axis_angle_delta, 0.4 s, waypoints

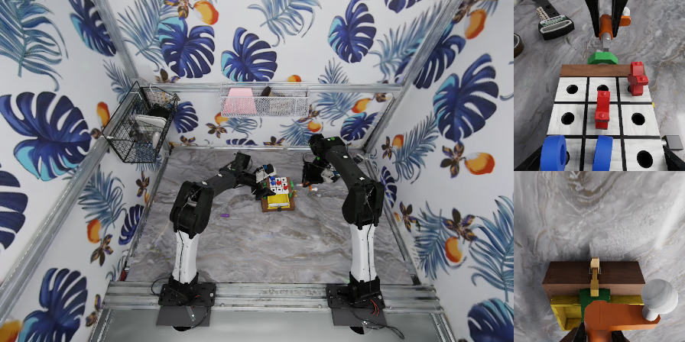R 425 -158 129, -3 28 -96, -100 -8 1, 17. L 417 -7 118, 8 -87 -49, -100 -8 -1, 79. Camera -137 54 907, 63 0 -78, 1 -100 0

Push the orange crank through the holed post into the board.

right position: 0.3 1.1 -0.1; rotation: -0.13 -0.91 -0.41 0.9; gripper: 0.3
left position: 0.0 0.0 0.0; rotation: 0.81 0.15 0.57 0.1; gripper: 6.6
